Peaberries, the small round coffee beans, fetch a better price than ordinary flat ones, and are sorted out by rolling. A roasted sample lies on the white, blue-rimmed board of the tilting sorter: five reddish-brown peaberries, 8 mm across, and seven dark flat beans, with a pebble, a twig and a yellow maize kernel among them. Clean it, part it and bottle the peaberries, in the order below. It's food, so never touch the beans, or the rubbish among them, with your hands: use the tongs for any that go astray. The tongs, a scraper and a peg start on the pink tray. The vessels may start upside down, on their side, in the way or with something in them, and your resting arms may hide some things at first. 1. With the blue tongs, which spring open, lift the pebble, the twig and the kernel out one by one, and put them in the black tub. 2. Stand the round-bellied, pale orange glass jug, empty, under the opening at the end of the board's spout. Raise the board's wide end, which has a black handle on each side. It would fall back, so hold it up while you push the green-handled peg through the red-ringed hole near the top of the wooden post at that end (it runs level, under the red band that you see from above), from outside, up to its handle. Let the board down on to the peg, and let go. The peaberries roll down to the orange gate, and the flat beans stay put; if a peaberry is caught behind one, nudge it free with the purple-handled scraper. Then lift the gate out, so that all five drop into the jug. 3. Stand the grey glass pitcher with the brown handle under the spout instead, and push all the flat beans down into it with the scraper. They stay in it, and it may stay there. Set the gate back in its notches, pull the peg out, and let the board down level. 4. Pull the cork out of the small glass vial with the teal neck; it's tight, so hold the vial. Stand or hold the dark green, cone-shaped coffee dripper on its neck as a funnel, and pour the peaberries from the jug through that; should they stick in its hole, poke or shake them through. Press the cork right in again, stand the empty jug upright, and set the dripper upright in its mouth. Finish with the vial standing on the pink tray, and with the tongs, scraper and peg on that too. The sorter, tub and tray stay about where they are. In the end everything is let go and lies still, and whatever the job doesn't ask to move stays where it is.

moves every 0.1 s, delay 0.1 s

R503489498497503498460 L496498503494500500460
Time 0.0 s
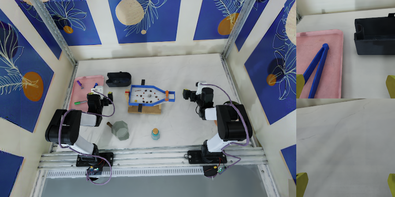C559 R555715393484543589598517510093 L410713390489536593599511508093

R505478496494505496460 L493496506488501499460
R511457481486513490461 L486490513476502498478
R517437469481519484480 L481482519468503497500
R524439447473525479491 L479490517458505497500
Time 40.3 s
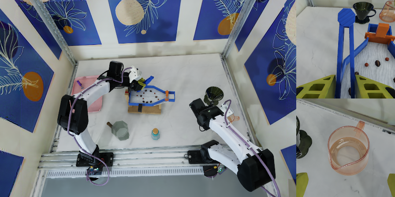C559 R582703338567565535544502410093 L483688385589542515516502401019

hold
hold
hold
L499501500500500500490
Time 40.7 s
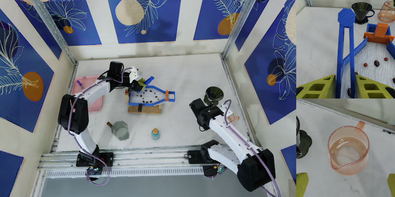C559 R582703338567565535544502410093 L483688385590542514515501401019

L499501500500500500490
L499501501500500500494
hold
hold
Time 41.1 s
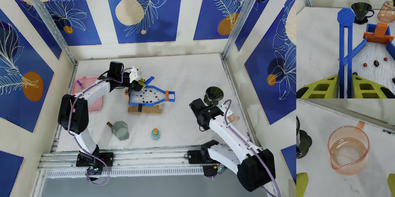C559 R582703338567565535544502410093 L483688385590542514515501401012

hold
L499496501
L499492500
L500487500
L500483500
L500479500
L499476500
L499475500
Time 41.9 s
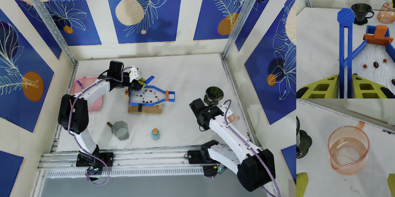C559 R582703338567565535544502410093 L483686385590542514515501401012

L499474499
L498472499
L498471498500499501500
L495468500500498501500
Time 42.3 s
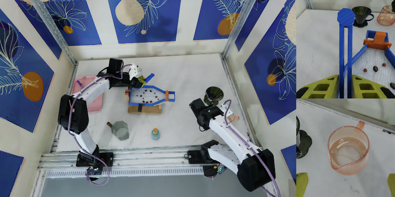C559 R582703338567565535544502410093 L484682386590542514515501401012

L494464501
L486460510500494501500
L479459517500490502500
L466469532499484503500
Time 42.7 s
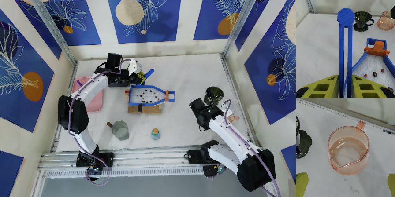C559 R582703338567565535544502410093 L483674388590541516517502401012

L457480542497479504500
L449498554495474505500
L444513562494470506500
L444527565494469506500
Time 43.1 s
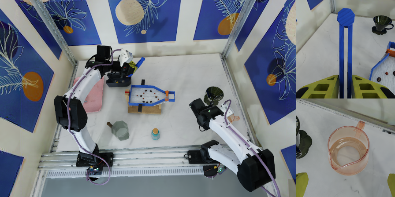C559 R582703338567565535544502410093 L470668401585542532534502406012

L445530567497470505500
L451528563501473504500
L456526558503475504500
L466520546505480503500
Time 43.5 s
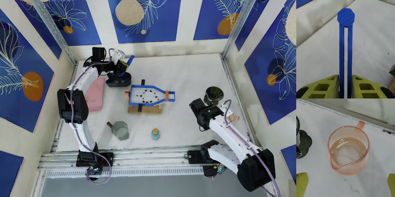C559 R582703338567565535544502410093 L454684418572550548558496418012

L474518537505484503500
L480516527505487503500
L483517521504490502500
L486516517503491502500
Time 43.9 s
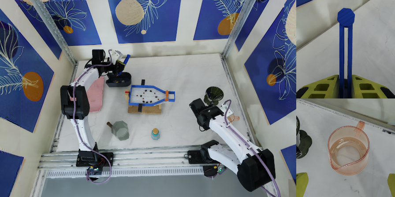C559 R582703338567565535544502410093 L448692427564551557567498426012

L487515516503492502500
L488515514503493502500
L488516512503493502500
L489517511503494502500
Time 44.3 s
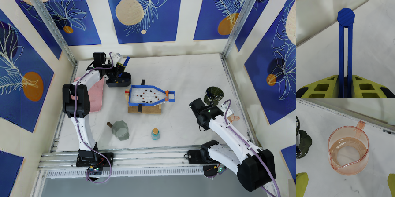C559 R582703338567565535544502410093 L447698429562551559569498428012

L490517511503494502500
L490517510503495501500
L491517510503495501500
L491517509503495501500
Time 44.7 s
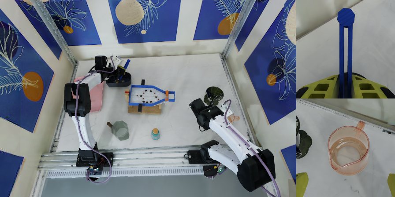C559 R582703338567565535544502410093 L446705429562552559570498429012

L492516509503495501500
L492514509503495502500
L492512509504495502500
L492506509504495502500
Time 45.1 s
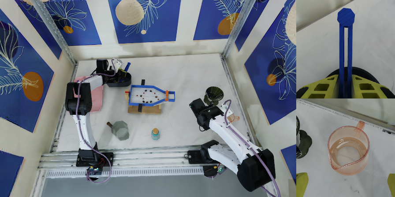C559 R582703338567565535544502410093 L446712429562552560570498429012

L493502509503496502500
L493498509503496502500
L493496509503496501500
L493495509503496501500
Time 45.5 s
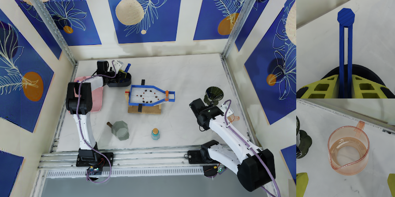C559 R582703338567565535544502410093 L446714429561551560570498429012

L493496508503496502500
L493497507502496501500
L494498506501497501500
L496498504
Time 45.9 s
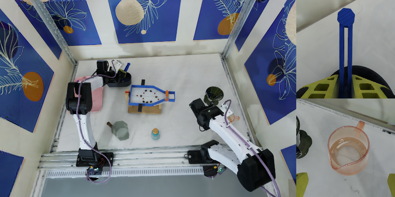C559 R582703338567565535544502410093 L445713431560551562572501431012

L499498502
L500497502
L501496501
L501496501
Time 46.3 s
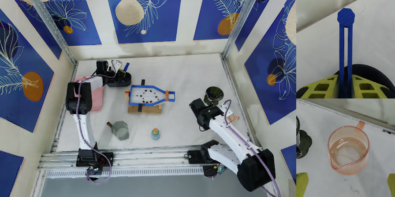C559 R582703338567565535544502410093 L444714431558551563573501432012

L501497501
L501497501
L501498500
hold
hold
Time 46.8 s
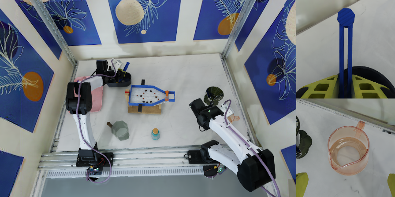C559 R582703338567565535544502410093 L444713432558551564573501432012

hold
R503503501501498497500 L501500499500500500504
R507505502503497495500
R511509502504496492500
R515508503505495490500
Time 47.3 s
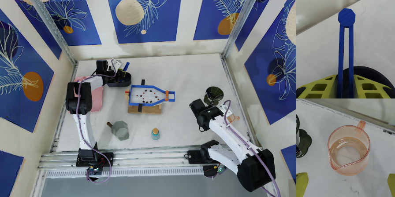C559 R583705338568565535546501411093 L444713432558551564573501432016

R511503504505496492500 L501489499
R507498506504497494500 L500478499
R506499507504498495500 L496454497498499501500
R509502507503500496500 L492432494497497501500
